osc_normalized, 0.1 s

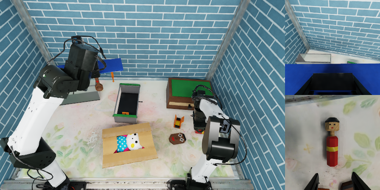R 298 -397 74, -4 -25 -97, -99 14 0, 51. L 364 163 470, 90 20 -39, 21 -98 0, 56. Camera -132 -48 875, 64 -2 -77, -1 -100 2

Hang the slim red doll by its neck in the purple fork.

[0.002, -0.006, -0.053, -0.016, 0.012, -0.002, -0.10, 0.000, 0.000, 0.000, 0.000, 0.000, 0.000, 0.69]
